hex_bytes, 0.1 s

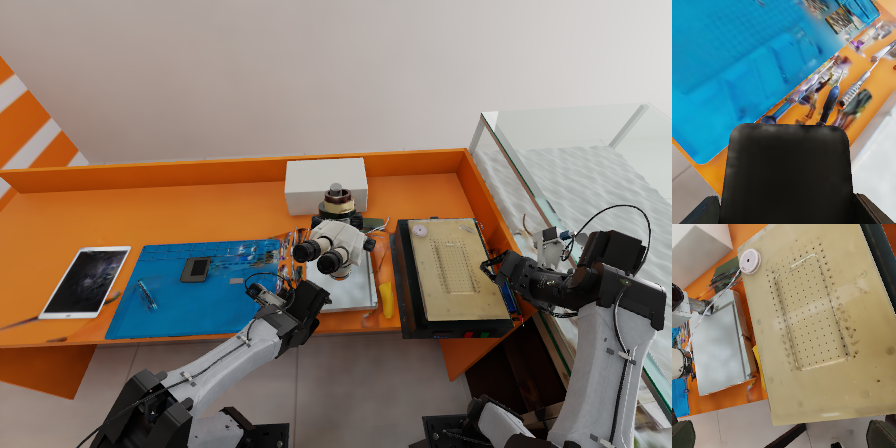R 329 569 314, -30 73 61, 83 52 -21, 92. L -151 748 328, -29 76 58, 61 -33 73, 71. Camera 841, -2 78 63, 100 2 0

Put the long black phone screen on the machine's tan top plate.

7F680380181A8068390007BB8377C67C57E37EC4B6
